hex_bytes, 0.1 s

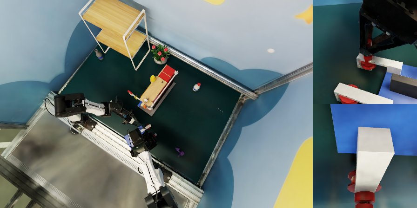R -12 951 -9, 40 86 32, -61 -1 79, 14. L -115 935 68, 80 24 -55, -58 4 -82, 18. Camera 1007, 1 98 21, 100 -1 0

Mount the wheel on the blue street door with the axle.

8067FC80A800800800FFF800800800800800800D0C
